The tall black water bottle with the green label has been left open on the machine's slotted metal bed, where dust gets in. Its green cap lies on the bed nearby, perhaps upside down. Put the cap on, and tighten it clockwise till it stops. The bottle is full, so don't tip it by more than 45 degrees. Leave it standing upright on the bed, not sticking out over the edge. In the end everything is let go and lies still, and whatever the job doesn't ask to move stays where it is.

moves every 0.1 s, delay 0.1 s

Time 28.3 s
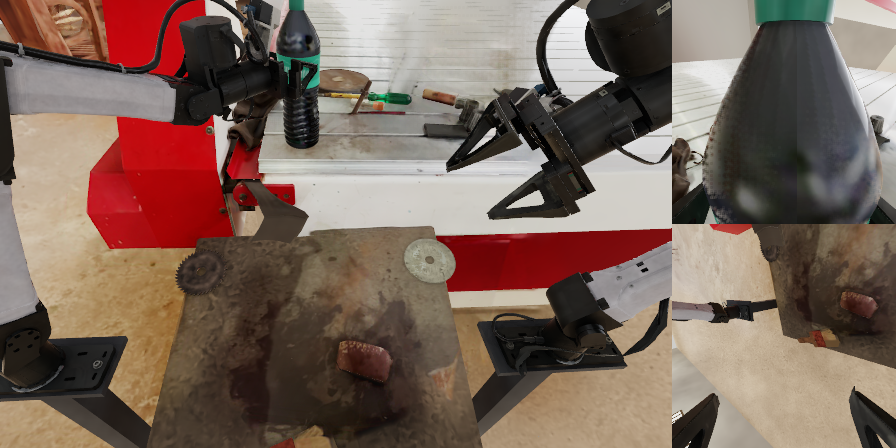C544 R540555324432573510573568498091 L482555424562502578578500438092

L499524505496499504500
L500518505497499503500
L499515504498499502500
L499510503
L498505502
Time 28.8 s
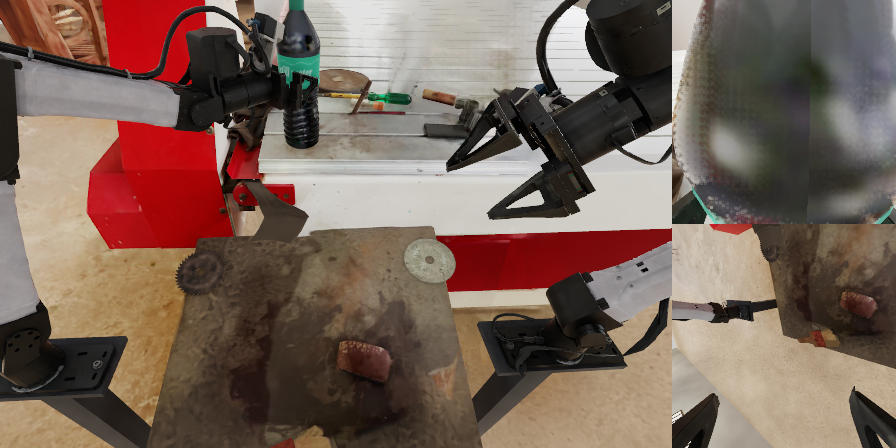C544 R540555324432573510573568498091 L482561424562507578578500438092

L498500502
L498499502
L499499502
L499499502
L498499502
L499499502
L499499501
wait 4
L496499497
L493499493
L486499482
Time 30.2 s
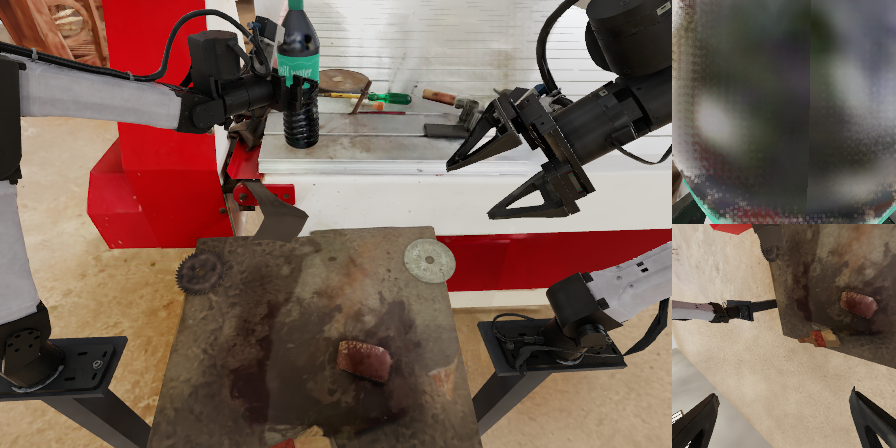C544 R540555324432573510573568498091 L482563425562508578579500438092

L479494472
L472482461503500498500
L469471454506501495500
L473465446508504494500
L478467441508507493500
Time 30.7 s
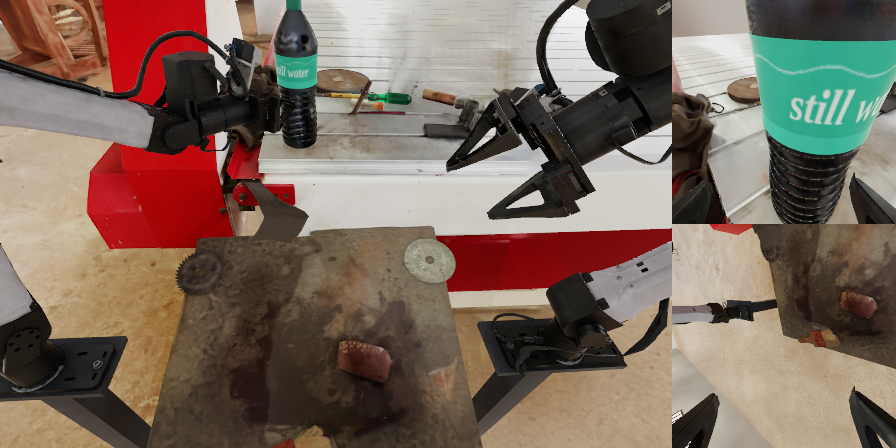C544 R540555324432573510573568498091 L469570416556512582583501444092

L486471450508507494500
L493476459507507495500
L503479472505508496500
L508481478504508497500
L511480481504508497500
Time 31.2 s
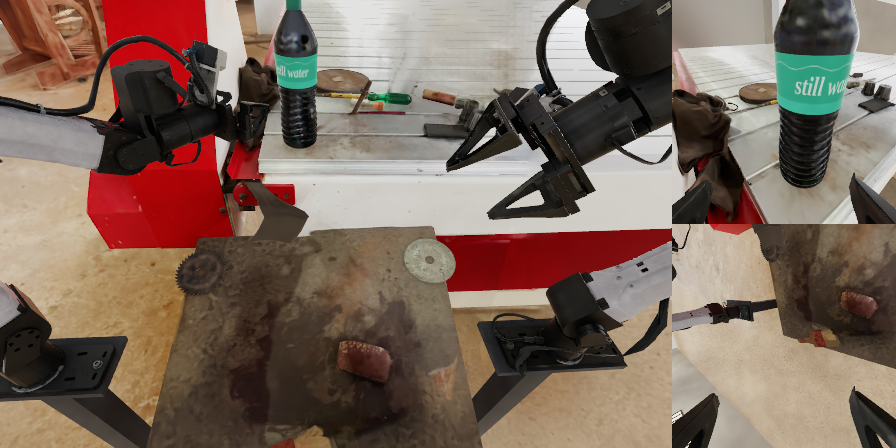C544 R540555324432573510573568498091 L460567405555507583583501445092

L512480482504508497500
L512479482504508497500
L512478482504508497500
L510482485504507497500
L511489488502507498500
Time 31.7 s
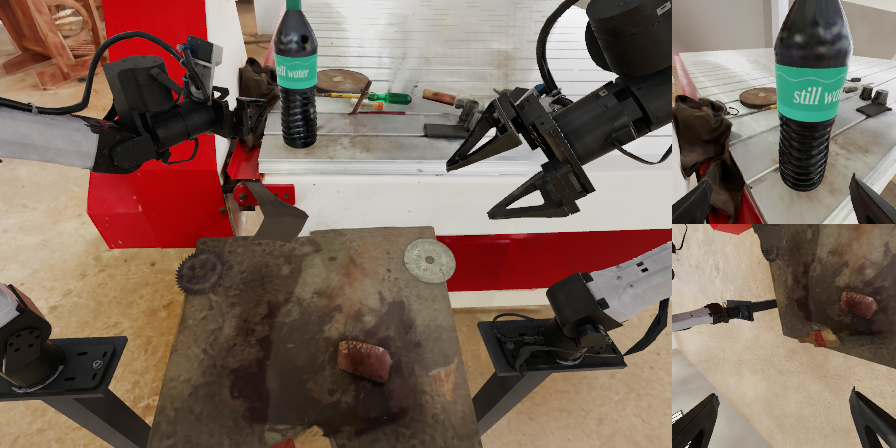C544 R540555324432573510573568498091 L459563403556504583583501444092

L509497492501505499500
L506500495500503500500
L503500498
hold
hold
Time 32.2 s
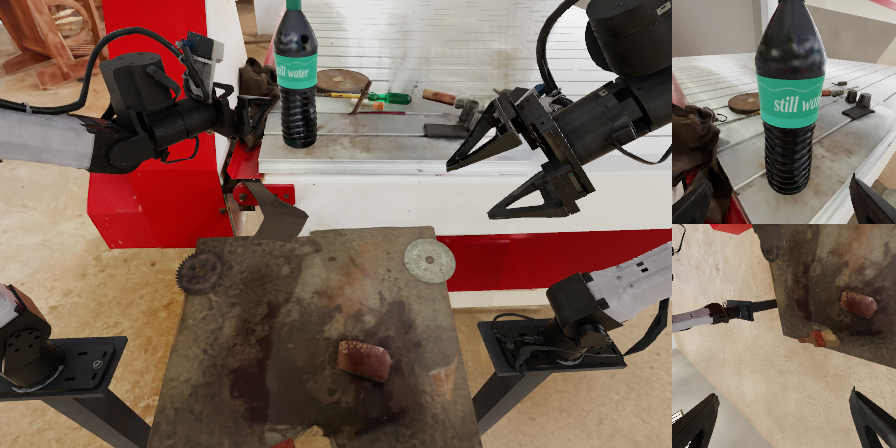C544 R540555324432573510573568498091 L462561401561502580580500439092

hold
hold
hold
hold
hold
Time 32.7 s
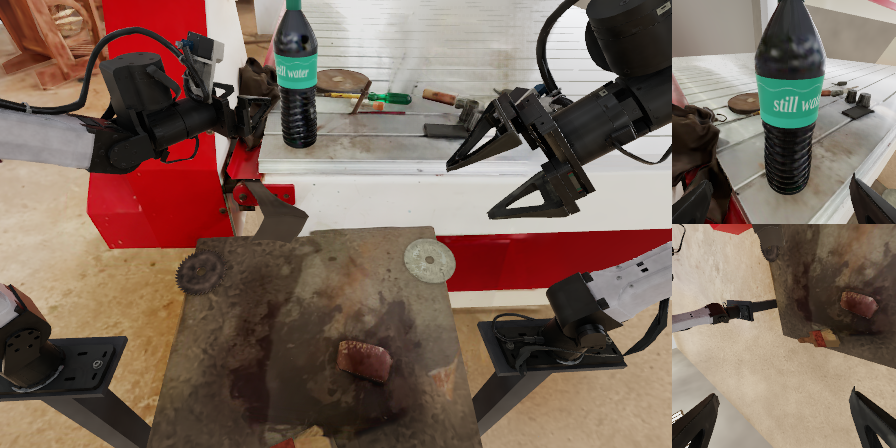C544 R540555324432573510573568498091 L462561401561502580580500439092

hold
hold
hold
hold
hold
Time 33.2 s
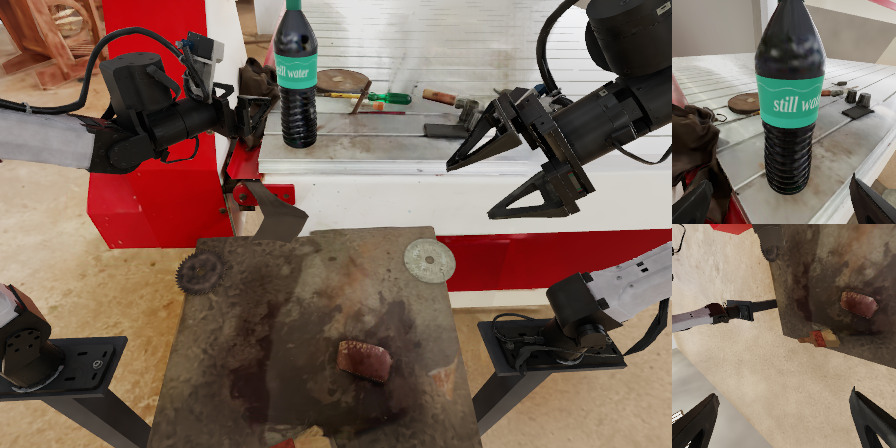C544 R540555324432573510573568498091 L462561401561502580580500439092

hold
hold
hold
hold
hold
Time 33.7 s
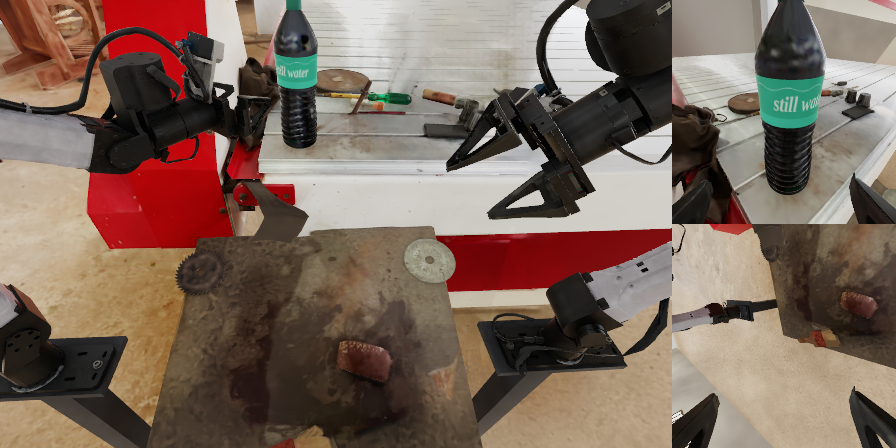C544 R540555324432573510573568498091 L462561401561502580580500439092

done
